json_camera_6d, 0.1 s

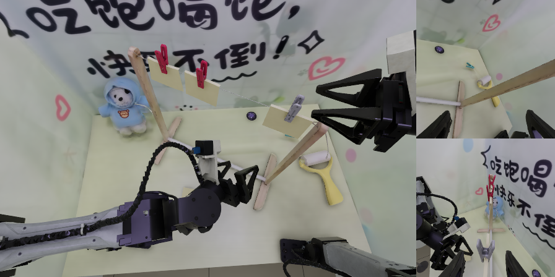R 174 -55 300, -90 -21 39, 37 -83 41, 47. L 77 70 475, 70 -46 55, 63 2 -78, 84. Camera 754, 0 -41 -91
{"right": {"position": [0.174, -0.055, 0.300], "rotation": [-0.241, -0.509, -0.826, 0.370, -0.835, 0.407], "gripper": 0.047}, "left": {"position": [0.077, 0.070, 0.475], "rotation": [-0.344, -0.887, -0.307, 0.629, 0.025, -0.777], "gripper": 0.084}}

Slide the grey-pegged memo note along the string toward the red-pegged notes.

{"right": {"position": [0.180, -0.053, 0.302], "rotation": [-0.258, -0.519, -0.815, 0.421, -0.819, 0.389], "gripper": 0.046}, "left": {"position": [0.069, 0.023, 0.411], "rotation": [-0.636, -0.764, -0.114, 0.430, -0.227, -0.874], "gripper": 0.085}}
